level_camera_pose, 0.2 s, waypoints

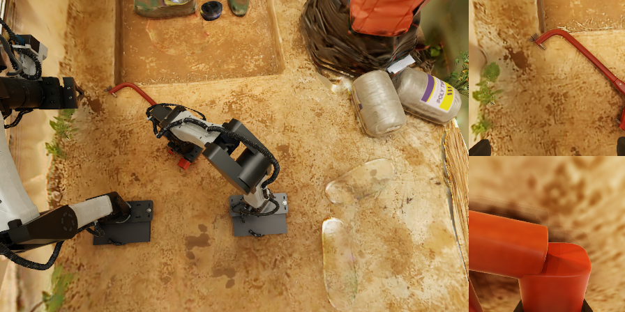R -136 823 210, -4 99 -15, 85 -4 -53, 35. L -408 541 292, -2 88 48, 100 0 4, 94. Camera 853, 3 97 25, 100 -3 0
R466706303496599485585496447035 L398635323498588548600500504094

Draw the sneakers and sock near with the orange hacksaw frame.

R466708305493599489587500451000
